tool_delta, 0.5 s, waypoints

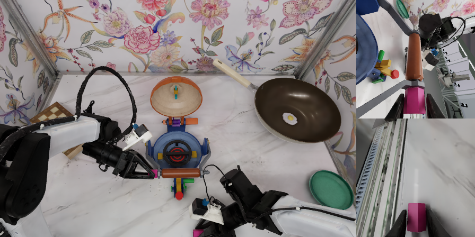R 75 677 83, -73 63 -28, -4 37 93, 29. L -69 570 216, 91 22 -36, 0 -86 -51, 31. Camera 696, 1 81 58, 100 -1 0

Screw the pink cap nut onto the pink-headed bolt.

R494500500500499502489 L500501500500500500489
